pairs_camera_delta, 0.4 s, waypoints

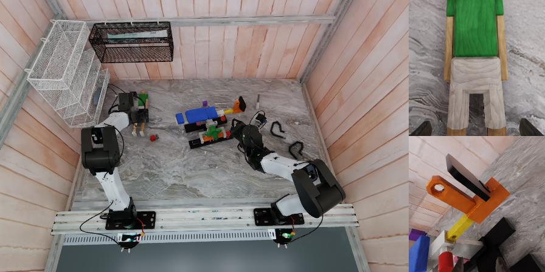R 142 -59 975, -24 -64 73, 65 46 61, 29. L -334 -104 1118, -2 -11 99, 100 -3 2, 79. Camera 966, -1 -49 -87

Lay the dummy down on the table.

R: position x=+0 y=+0 z=+0 rotation rx=+0.0 ry=-0.1 rz=-0.1 grip=-1 | L: position x=-1 y=-11 z=+30 rotation rx=+1.1 ry=+0.0 rz=+0.0 grip=+1
